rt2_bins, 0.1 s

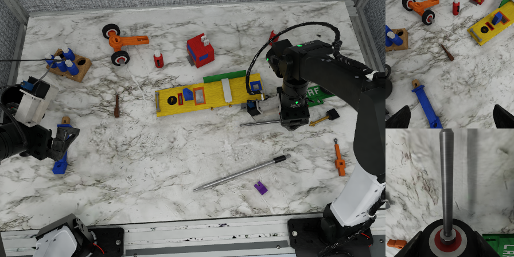R 294 -250 46, -14 -19 -97, 99 -4 -13, 55. L 238 313 212, 57 -34 -75, -50 -86 1, 91. Camera -24 27 790, 38 -1 -93, -5 -100 -1

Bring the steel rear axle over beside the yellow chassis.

0 128 128 128 128 128 128 212 128 128 128 128 128 128 0
